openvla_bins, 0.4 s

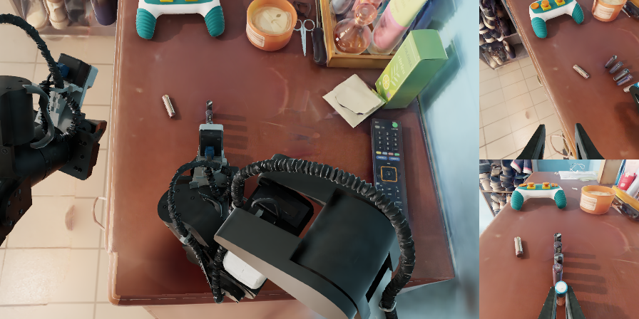R -46 -17 762, -2 -77 64, 100 2 5, 10. L -210 -51 670, 24 -37 90, 92 37 -9, 30. Camera 732, 7 -39 -92

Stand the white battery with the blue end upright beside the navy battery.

128 128 128 128 128 128 0 128 128 128 128 128 128 81
